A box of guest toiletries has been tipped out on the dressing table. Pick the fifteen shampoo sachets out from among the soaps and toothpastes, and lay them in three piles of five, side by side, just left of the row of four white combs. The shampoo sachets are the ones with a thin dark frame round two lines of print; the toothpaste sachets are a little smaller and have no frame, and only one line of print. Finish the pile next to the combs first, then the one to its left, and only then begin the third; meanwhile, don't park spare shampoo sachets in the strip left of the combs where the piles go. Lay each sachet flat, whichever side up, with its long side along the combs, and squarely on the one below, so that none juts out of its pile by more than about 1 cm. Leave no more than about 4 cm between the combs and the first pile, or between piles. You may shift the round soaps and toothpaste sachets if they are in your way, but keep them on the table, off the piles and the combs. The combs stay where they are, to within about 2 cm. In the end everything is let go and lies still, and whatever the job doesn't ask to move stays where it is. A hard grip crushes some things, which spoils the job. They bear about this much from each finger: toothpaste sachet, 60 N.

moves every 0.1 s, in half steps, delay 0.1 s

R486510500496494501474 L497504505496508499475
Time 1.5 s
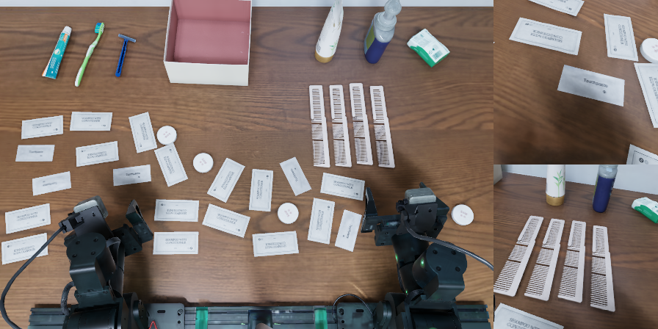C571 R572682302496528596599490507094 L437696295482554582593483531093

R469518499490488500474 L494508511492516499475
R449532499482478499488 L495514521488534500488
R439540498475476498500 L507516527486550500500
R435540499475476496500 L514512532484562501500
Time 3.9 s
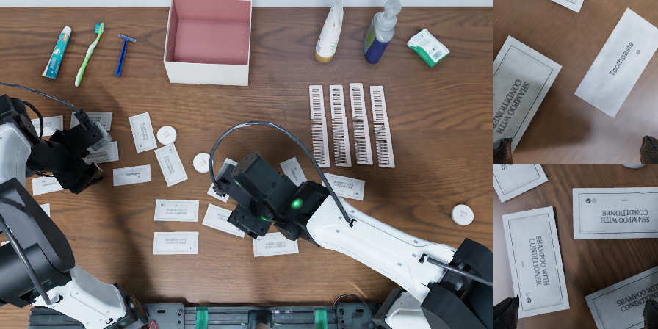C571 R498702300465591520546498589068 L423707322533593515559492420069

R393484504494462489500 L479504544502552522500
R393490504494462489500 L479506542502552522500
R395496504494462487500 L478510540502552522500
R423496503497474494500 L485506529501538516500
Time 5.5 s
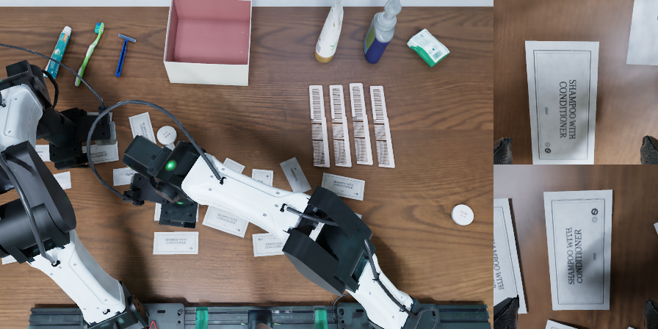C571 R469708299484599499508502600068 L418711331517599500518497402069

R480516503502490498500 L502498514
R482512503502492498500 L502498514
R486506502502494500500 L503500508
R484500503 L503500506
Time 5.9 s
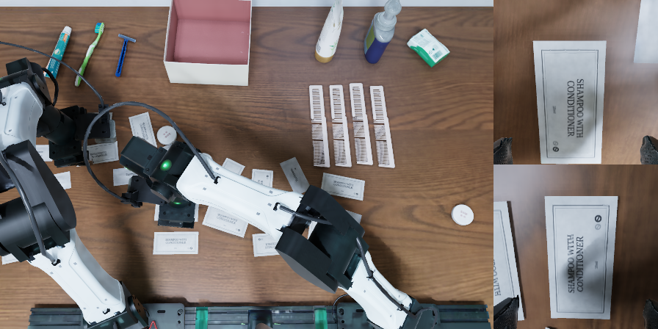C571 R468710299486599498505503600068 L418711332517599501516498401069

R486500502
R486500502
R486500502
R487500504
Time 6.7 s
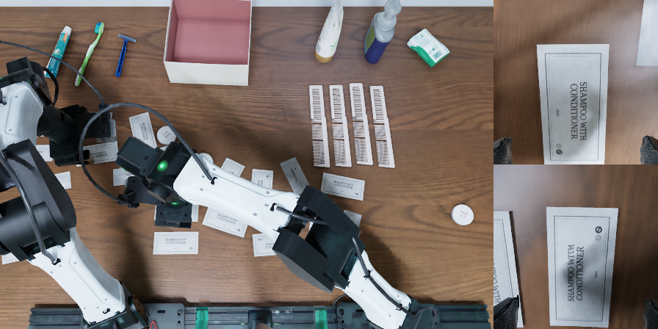C571 R466710300485599499504502600068 L418711332518598501516499401069

hold
R498516502
R496530503
R498540500
R505544495
R511536492497500494500
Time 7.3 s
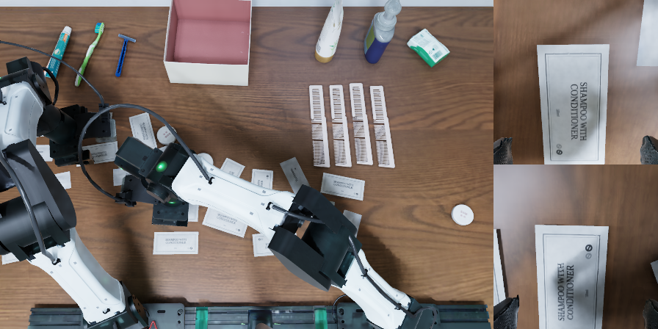C571 R464713301483598500504500600068 L418711332518598501516499401069

R514534489497500492500
R517532491497500494500
R517534491497500494500
R519534491495502493500
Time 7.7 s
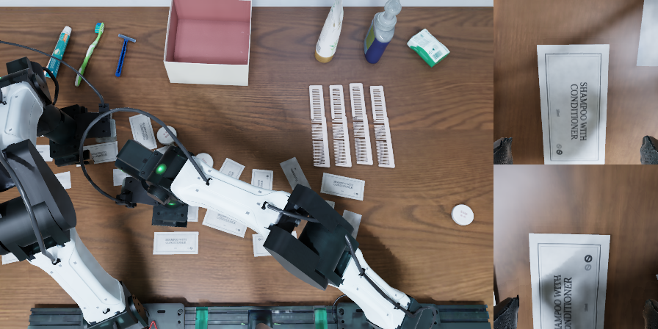C571 R463716301483598501503500600068 L418711332518598501516499401069

R517532491497502494500
R515534491497502494500
R517528491497502494500
R517522491495500495500
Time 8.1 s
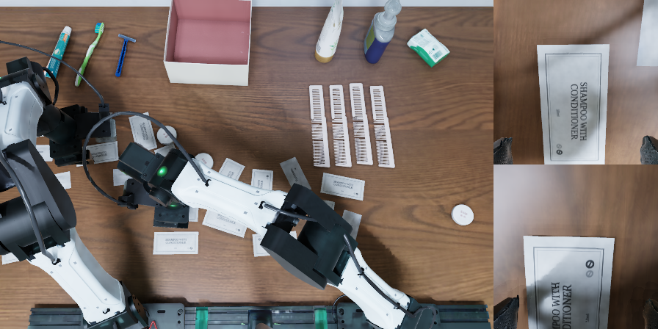C571 R463718301483598501503500600068 L418711332518598501516499401069

R517520491495500495500
R517518491495502495500
R517518491497502494500
R517518491497502494500
R513512494
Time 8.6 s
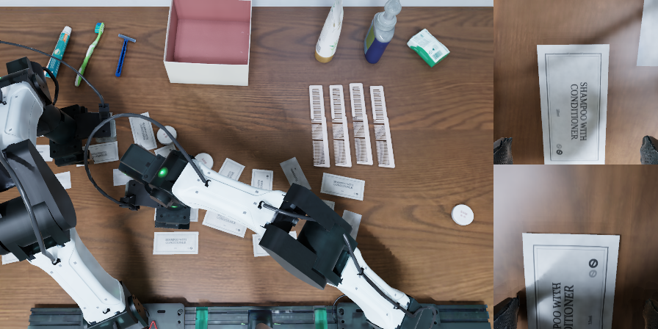C571 R464719301484599500503500600068 L418711332518598501516499401069

R511510494
R511510494
R511510494
R511510494
R511510494
R511510494
R511510494
R511510494
R511510494
R511510494
R511508494497500496472
R511506494497500496472
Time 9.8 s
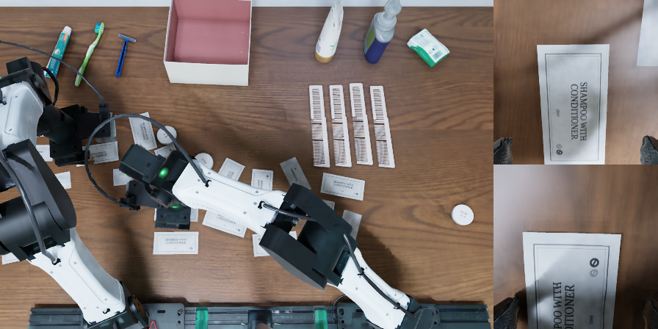C571 R464719300483599499503501600053 L418711332518598501516499401069

R512506500499502494487 L502524502
R510506500499502494494 L507546505
R505476505502502502495 L510552498
R497446509508502509495 L513550482491500497500
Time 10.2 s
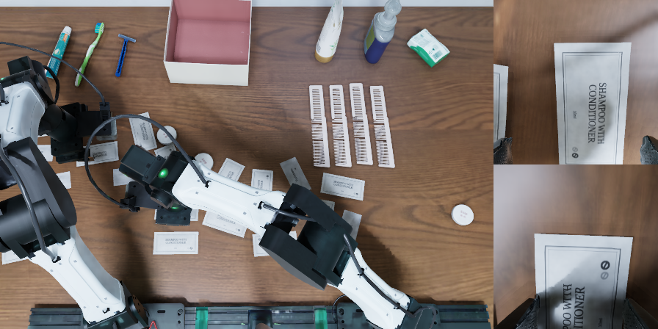C571 R464719300483599499503502600046 L418714335517599504515502401069

R494424511510502512505 L511538480491498497500
R499416508508504509500 L507532481493498497500
R499410506505506507500 L507530481493498497500
R504412511503518506500 L507526481493498497500
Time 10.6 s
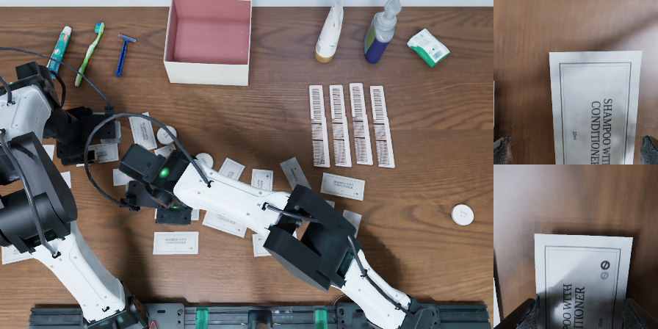C571 R466716299485599499503502600046 L418718335517599504515501401069

R506412521503532506500 L507520481493498497500
R521418537505544507500 L507516481494498499500
R533424549506548509500 L507516481494498499500
R551436560505552507500 L507516481494498499500
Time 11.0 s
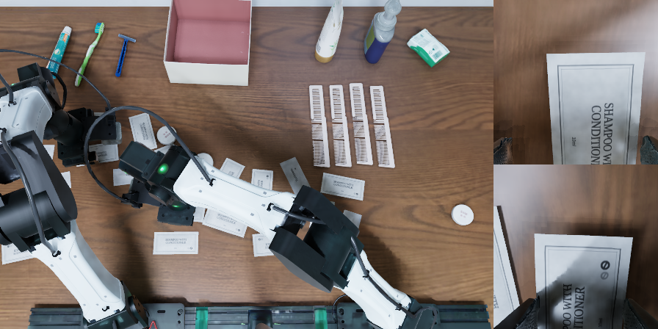C571 R469711301488599499517503599046 L418719335517599503515501401069

R567454562505554503500 L507514481494498499500
R569464559505552503500 L506510485
R567464558505552505500 L504506489
R563456560507552507500 L504506489
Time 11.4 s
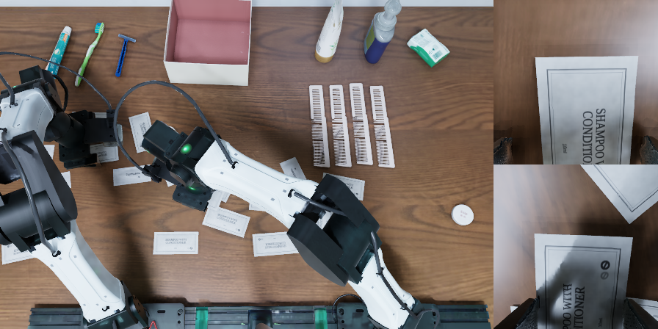C571 R481711309491600501540502592046 L418720334517598502516500401069

R563454560508552509500 L504506489
R563454560510550509500 L504506489
R565458558507550507500 L504506489
R565458558509550507500 L504506489
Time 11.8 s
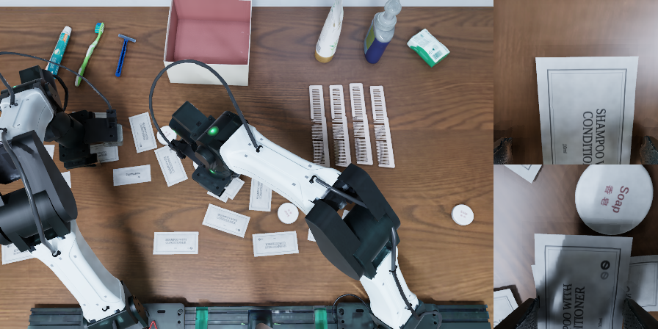C571 R491710317492600504561502580046 L418720334517598502516500401069

R565460560509550507500 L504506489
R567458560509550507500 L502506489
R567458560509552507500 L504506489
R567458560509552507500 L504506489
